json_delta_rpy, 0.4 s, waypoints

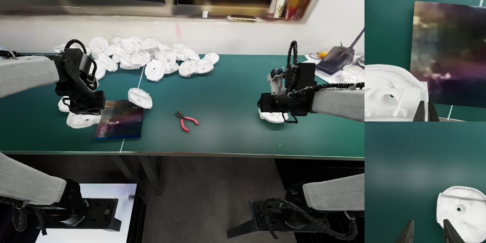R 367 -312 104, 67 3 -74, 3 -100 -1, 37. L 314 320 104, 27 6 -96, 19 -98 -1, 5. Camera -86 3 563, 62 1 -79, 1 -100 0

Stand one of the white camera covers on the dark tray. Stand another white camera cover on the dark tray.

{"right": {"position": {"x": -23.6, "y": -50.4, "z": -0.8}, "rotation": {"roll": -0.2, "pitch": 2.2, "yaw": -2.2}, "grip": 0.41}, "left": {"position": {"x": -7.6, "y": -23.4, "z": 0.7}, "rotation": {"roll": 0.3, "pitch": 0.6, "yaw": -4.2}, "grip": 0.00}}
